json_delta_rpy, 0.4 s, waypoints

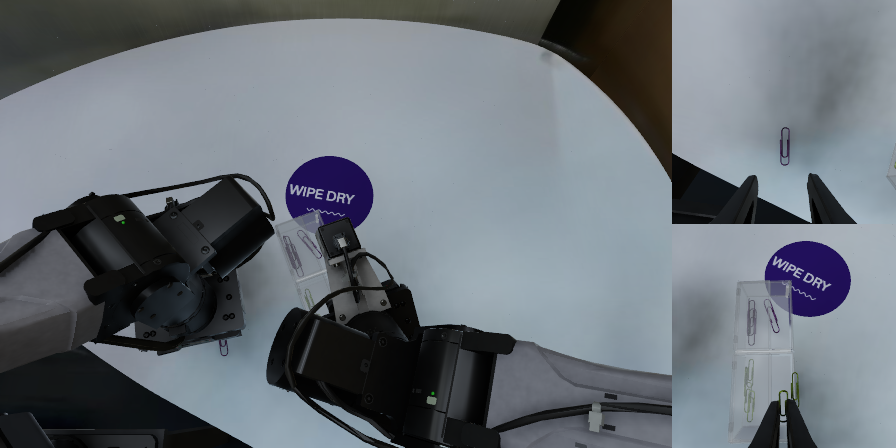R 176 0 78, 59 20 -78, 34 -94 1, 7. L 153 157 56, 0 1 -100, 22 -97 -1, 38. Camera 60 13 599, 37 0 -93, 0 -100 0

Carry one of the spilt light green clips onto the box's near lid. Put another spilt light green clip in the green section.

{"right": {"position": {"x": 1.7, "y": 2.0, "z": -0.3}, "rotation": {"roll": 1.0, "pitch": -0.6, "yaw": -0.3}, "grip": 0.04}, "left": {"position": {"x": -0.1, "y": 0.0, "z": 0.0}, "grip": 0.42}}
